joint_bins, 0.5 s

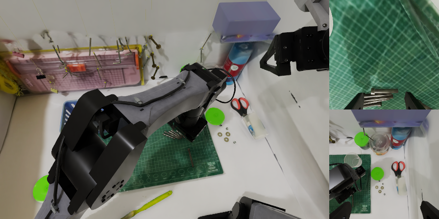R joints -25 76 96 -79 -13 -22, 279 -317 310, 55 0 -84, 0 -100 0, 92. L joints -54 136 116 -70 0 -4, 273 -141 25, 0 2 -100, -77 -64 -1, 55. Camera 50 -14 558, 50 -14 -85, -16 -98 6

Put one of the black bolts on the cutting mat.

128 128 128 128 128 128 255 128 128 128 128 128 128 153
